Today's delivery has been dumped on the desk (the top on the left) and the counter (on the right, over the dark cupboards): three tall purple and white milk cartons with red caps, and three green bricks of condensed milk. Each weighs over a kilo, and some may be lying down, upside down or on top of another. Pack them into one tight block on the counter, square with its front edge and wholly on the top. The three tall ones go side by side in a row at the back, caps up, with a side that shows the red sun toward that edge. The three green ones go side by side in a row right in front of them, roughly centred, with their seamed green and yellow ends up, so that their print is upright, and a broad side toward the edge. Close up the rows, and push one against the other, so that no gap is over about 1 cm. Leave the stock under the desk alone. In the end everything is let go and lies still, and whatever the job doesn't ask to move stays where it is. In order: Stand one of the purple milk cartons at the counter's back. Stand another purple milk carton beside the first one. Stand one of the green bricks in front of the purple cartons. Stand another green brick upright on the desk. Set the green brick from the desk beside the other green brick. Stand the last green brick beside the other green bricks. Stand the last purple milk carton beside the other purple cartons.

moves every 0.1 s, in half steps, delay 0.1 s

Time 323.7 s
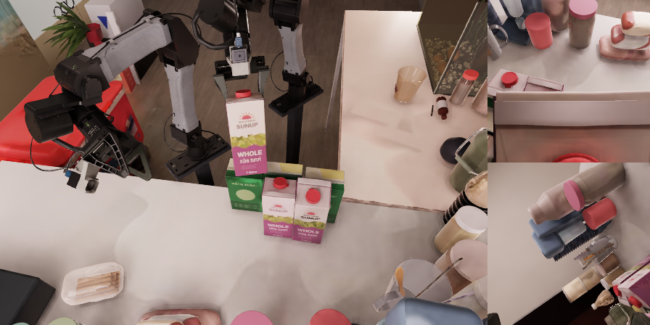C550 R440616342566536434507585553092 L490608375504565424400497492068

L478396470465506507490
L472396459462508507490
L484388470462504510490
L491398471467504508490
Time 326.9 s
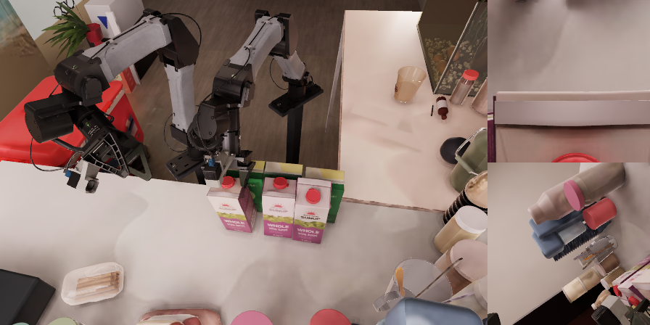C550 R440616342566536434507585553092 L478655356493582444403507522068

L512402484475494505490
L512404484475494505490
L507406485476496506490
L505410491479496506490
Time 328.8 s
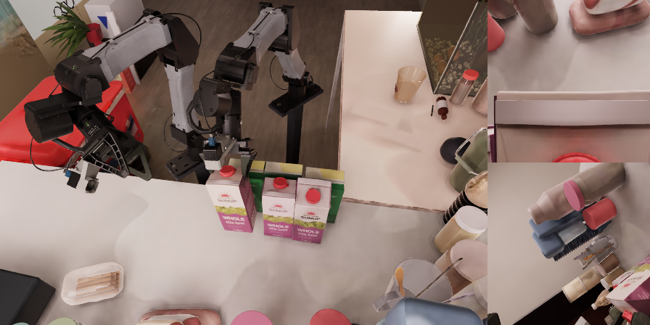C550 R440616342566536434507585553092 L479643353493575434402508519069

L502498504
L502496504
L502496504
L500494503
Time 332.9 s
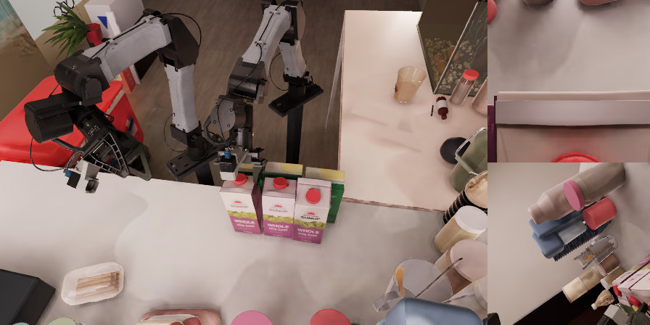C550 R440616342566536434507585553092 L486653358494576435402508519076

L474540509511504502500
L475564513519506503500
L483572517523506504500
L486558528523506507500
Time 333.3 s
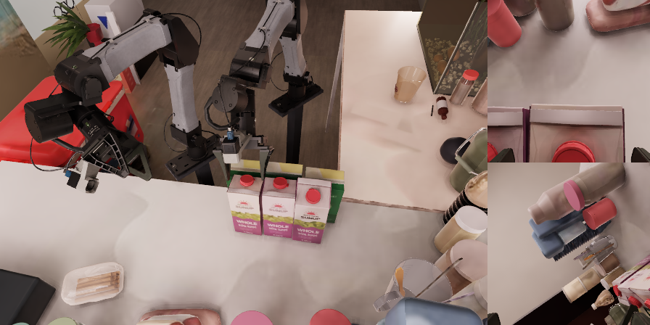C550 R440616342566536434507585553092 L488644357496570429402509515082

L488550538525508508500
L489550543526508510500
L485558545529508509500
L491562547532508509500
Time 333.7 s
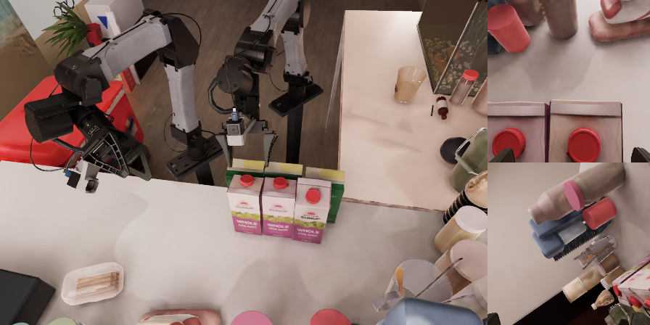C550 R440616342566536434507585553092 L491633362495567426401508514082

L499558547533506508500
L518556540533506508510
L532554530533506510510
L534558522533508510505
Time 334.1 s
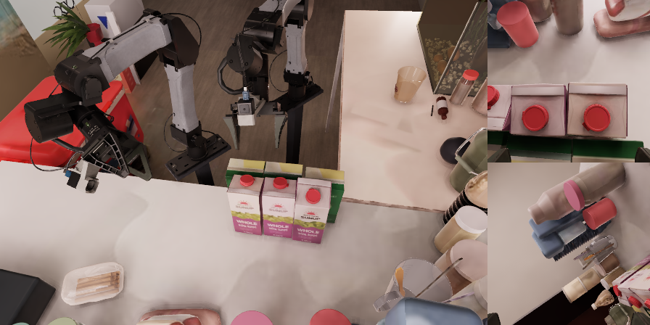C550 R440616342566536434507585553092 L497628367495569428401507513090

L507570514532510509500
L494570513532514509500
L491568513532516509500
L497562513529514509500
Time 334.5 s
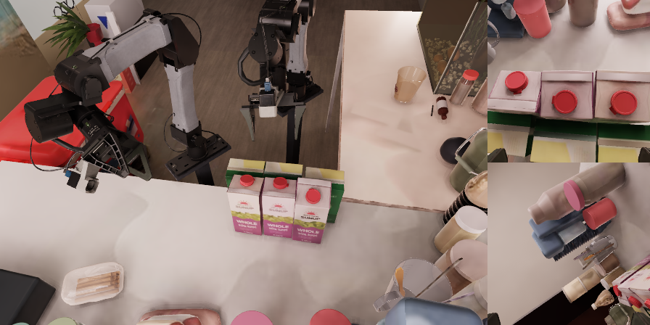C550 R440616342566536434507585553092 L506626370496572431401505511092

L492554509525514511500
L485556508526514512500
L480562504528514511500
L476568503528514511500
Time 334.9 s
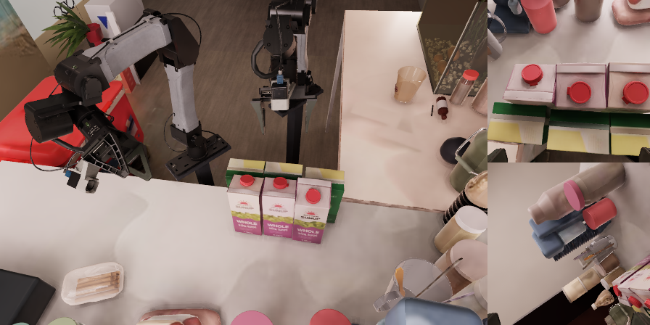C550 R440616342566536434507585553092 L512623373495573432401505512092

L473570503528514511500
L473570506529514512500
L476568506529514512500
L475566505528514511500
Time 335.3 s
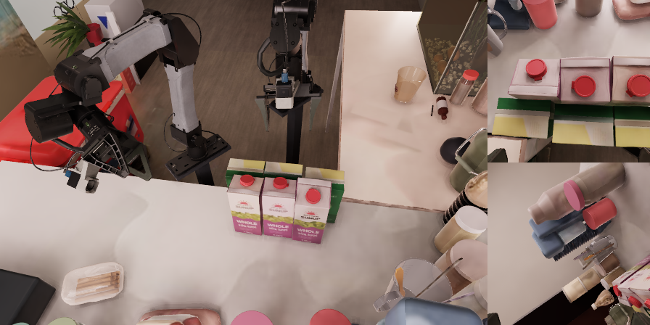C550 R440616342566536434507585553092 L514623374494575434401504514092

L470566501525512511500
L464568498525512511500
L464570495525510511500
L464572495526510512500
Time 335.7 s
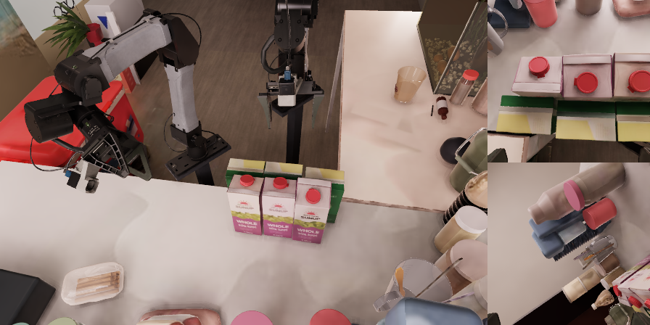C550 R440616342566536434507585553092 L515622375494575434401505515092

L464572495526510512500
L464574495525510511500
L468570491523508510500
L474568490522506508500
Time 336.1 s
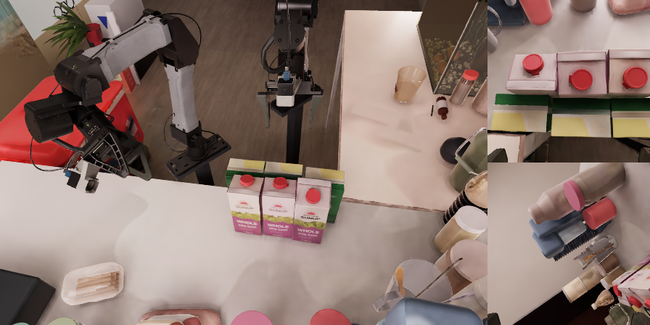C550 R440616342566536434507585553092 L514623376491577436401502517092

L479558490519504506500
L487536494510502504500
L493516499
L497506500
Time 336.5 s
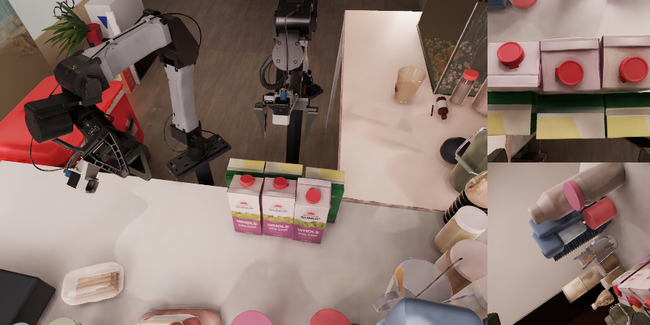C550 R440616342566536434507585553092 L511630375487581443402498519092

L500504500
L501504498
L503504500
L503504500
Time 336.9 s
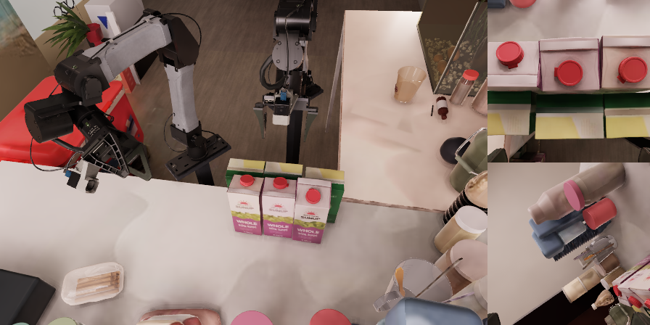C550 R440616342566536434507585553092 L511630375487581443402497519092

L501504498
L501504498
L503504500
L503504500
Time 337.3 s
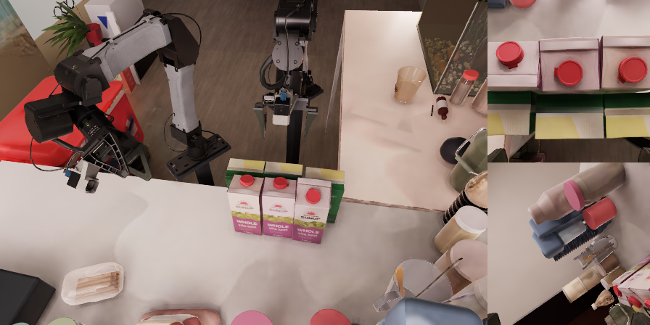C550 R440616342566536434507585553092 L511630375487581443402497519092

L503504500
L501504498
hold
hold
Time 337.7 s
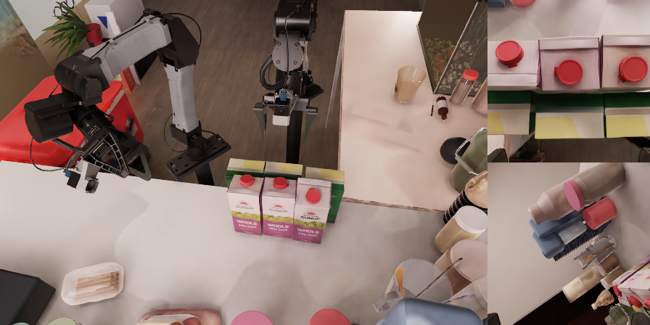C550 R440616342566536434507585553092 L511631375487581443402497519092

hold
hold
hold
hold
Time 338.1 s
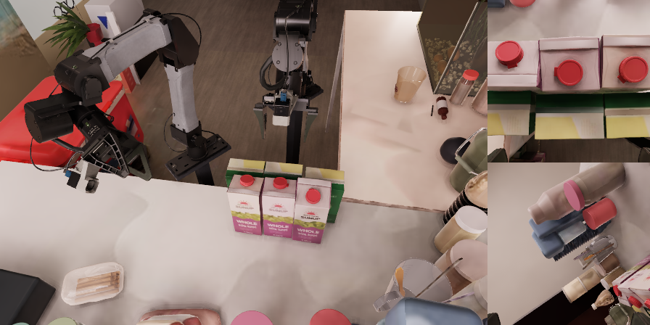C550 R440616342566536434507585553092 L511631375487581443402497519092

done
